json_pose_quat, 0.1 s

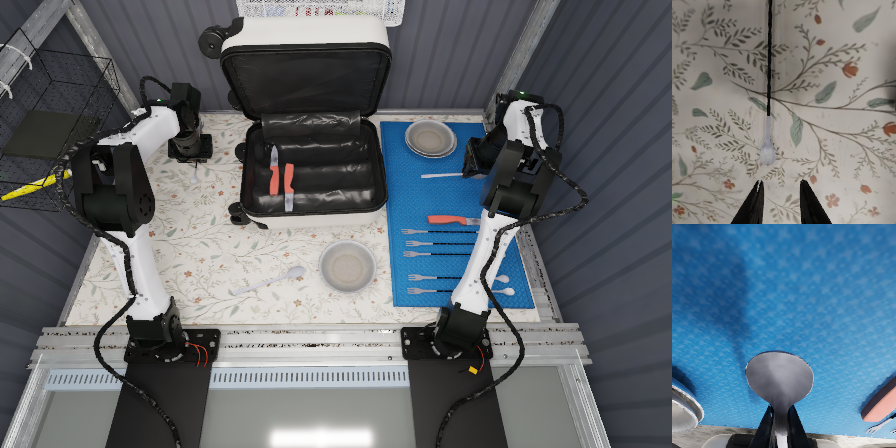R 440 -420 64, 4 24 -97, -100 -2 -5, 9. L 476 320 87, 32 19 -93, 12 -98 -16, 25. Camera -179 -47 827, 52 -1 -86, -1 -100 1
{"right": {"position": [0.440, -0.420, 0.064], "rotation": [0.104, -0.712, 0.691, 0.070], "gripper": 0.009}, "left": {"position": [0.476, 0.320, 0.087], "rotation": [0.090, -0.980, -0.048, -0.169], "gripper": 0.025}}

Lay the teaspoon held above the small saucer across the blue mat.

{"right": {"position": [0.449, -0.438, 0.048], "rotation": [0.097, -0.698, 0.708, 0.049], "gripper": 0.000}, "left": {"position": [0.493, 0.336, 0.077], "rotation": [0.076, -0.983, -0.040, -0.160], "gripper": 0.026}}
